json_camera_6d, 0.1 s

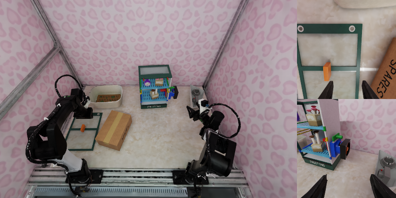R 292 46 866, -41 -64 65, 91 -30 27, 71. L -408 122 890, -2 46 89, 100 -1 3, 47. Camera 880, 0 -64 -77
{"right": {"position": [0.292, 0.046, 0.866], "rotation": [-0.020, -0.705, -0.709, 0.914, -0.300, 0.273], "gripper": 0.071}, "left": {"position": [-0.408, 0.122, 0.890], "rotation": [-0.018, -0.888, 0.459, 1.000, -0.007, 0.026], "gripper": 0.047}}

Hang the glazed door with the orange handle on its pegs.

{"right": {"position": [0.292, 0.046, 0.865], "rotation": [-0.019, -0.706, -0.708, 0.913, -0.300, 0.275], "gripper": 0.072}, "left": {"position": [-0.432, 0.139, 0.883], "rotation": [0.019, -0.826, 0.563, 1.000, 0.021, -0.004], "gripper": 0.046}}
